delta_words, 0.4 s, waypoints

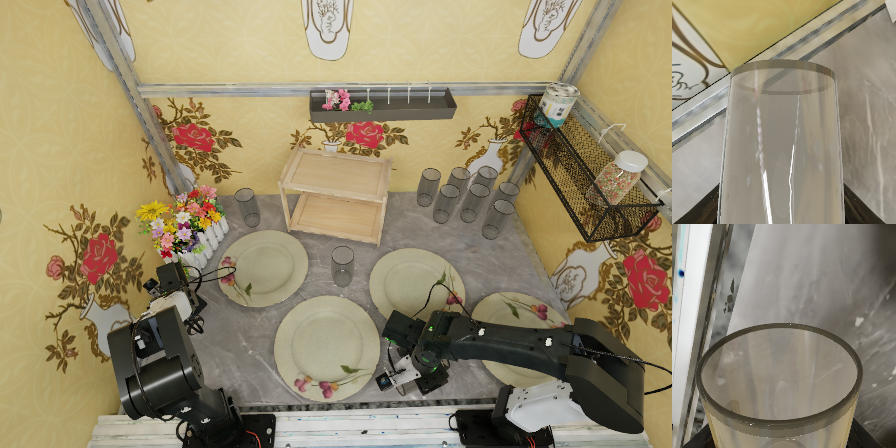R 186 858 242, 1 100 0, -42 0 91, 65. L -432 859 392, -41 87 26, 54 0 84, 65. Camera 887, -1 77 64, 100 1 0

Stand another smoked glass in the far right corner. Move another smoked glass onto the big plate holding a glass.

R up 31 close 41 L right 1 up 30 near 2 tipnear 1 close 41
